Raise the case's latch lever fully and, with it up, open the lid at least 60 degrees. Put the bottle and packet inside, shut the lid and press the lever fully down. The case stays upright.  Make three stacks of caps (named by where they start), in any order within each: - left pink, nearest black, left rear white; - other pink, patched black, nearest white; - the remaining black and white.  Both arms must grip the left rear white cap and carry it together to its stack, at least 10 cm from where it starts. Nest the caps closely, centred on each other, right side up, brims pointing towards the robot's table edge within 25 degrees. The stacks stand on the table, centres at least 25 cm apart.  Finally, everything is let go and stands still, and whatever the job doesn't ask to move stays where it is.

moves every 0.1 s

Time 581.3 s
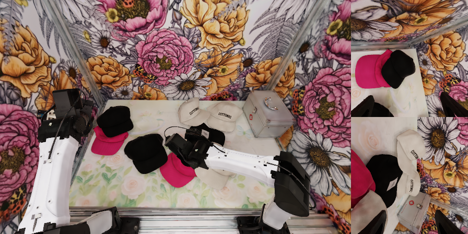C550 R520654351521548585506413548067 L404620350458563565514433573093

R470512480498497497500 L496533477500490485500
R475511483499498497500 L497524483501492488500
R477514484499498497500 L498522484501492488500
R477517483499498497500 L498524484502492487500
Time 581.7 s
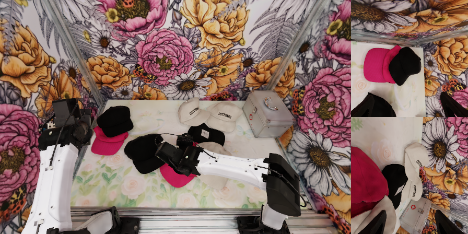C550 R511656345516550585503414550067 L403629344460568562499433574093

R471520480499497498500 L497530480502491485500
R476517484499498498500 L498523484501493488500
R478520485499498498500 L499522486502493488500
R478523486499498498500 L499523485502493488500
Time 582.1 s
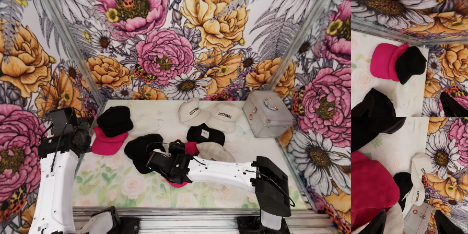C550 R502661339511551585500414551067 L402636339464572559485433573093

R473528483499497498500 L498531480501491486500
R477524485499498498500 L499524484501493488500
R477526486499498499500 L500520488502494489500
R476527487500498500500 L500518489502494490500
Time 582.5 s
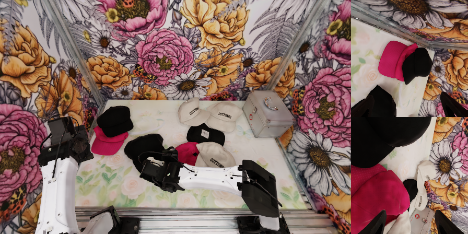C550 R494667334508552585496415552067 L401644334468576557472435571093

R472532484499497500500 L500521487502493489500
R477528486 L501516489501495491500
R476528486499497500500 L501510493501497494500
R476527487499498501500 L502504497501499497500
